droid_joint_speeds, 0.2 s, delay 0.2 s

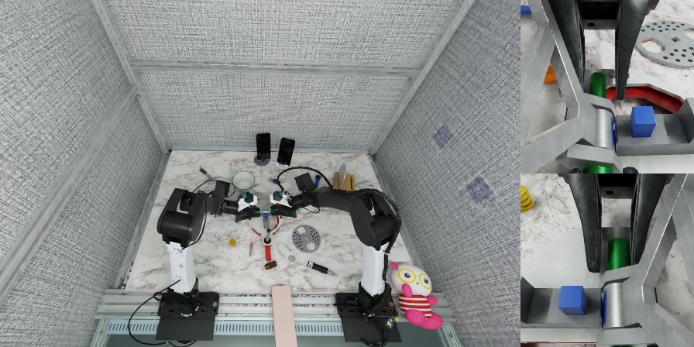R joints 26 119 71 -12 -50 -55, 346 3 50, -5 82 -57, 100 6 1, 26. L joints -12 117 55 3 65 57, 341 76 46, 3 -93 -37, -100 -2 -1, 23. Camera -100 82 882, 62 -2 -79, 0 -100 2

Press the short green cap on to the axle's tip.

[-0.05, -0.04, 0.01, -0.12, -0.03, -0.08, 0.73, 0.02, -0.05, -0.03, -0.04, 0.02, 0.03, 0.77]
